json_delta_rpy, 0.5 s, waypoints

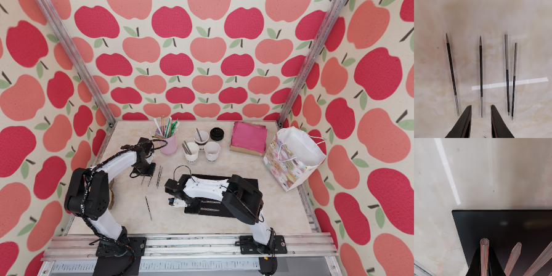R 155 -15 18, -2 -19 -98, 99 -11 0, 7. L 320 240 44, 10 -1 -99, -14 -99 0, 22. Camera -114 -48 890, 63 -2 -78, -1 -100 1

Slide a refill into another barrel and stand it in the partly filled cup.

{"right": {"position": {"x": 0.0, "y": -0.1, "z": 0.3}, "rotation": {"roll": -0.1, "pitch": 0.1, "yaw": 0.1}, "grip": 0.00}, "left": {"position": {"x": -0.9, "y": -0.5, "z": -20.2}, "rotation": {"roll": 0.0, "pitch": 0.5, "yaw": 1.0}}}
